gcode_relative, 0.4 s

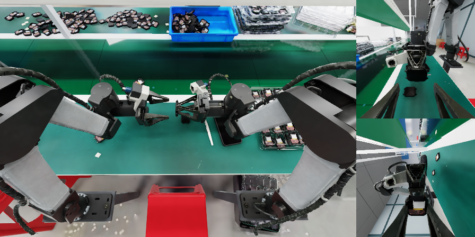R 293 -12 134, 0 100 0, -3 0 -100, 35. L 295 37 135, 0 -100 -1, -100 0 2, 66. Camera 57 -2 562, 42 -1 -91, 0 -100 1

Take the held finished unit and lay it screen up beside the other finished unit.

T1 G91 G1 X-0.2 Y0.3 Z1.0 A0.1 B-0.2 C0.2 S0.0
T2 G91 G1 X-0.6 Y-9.4 Z1.1 A0.1 B0.0 C-0.5 S66.6
